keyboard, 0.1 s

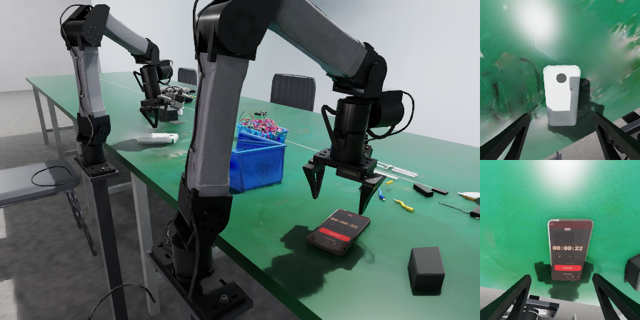R 194 293 570, -4 100 1, 78 3 -63, 91. L -301 281 1172, 12 99 -1, -6 0 -100, 92. Camera 361, 0 35 94, 100 0 0

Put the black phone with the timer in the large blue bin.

-
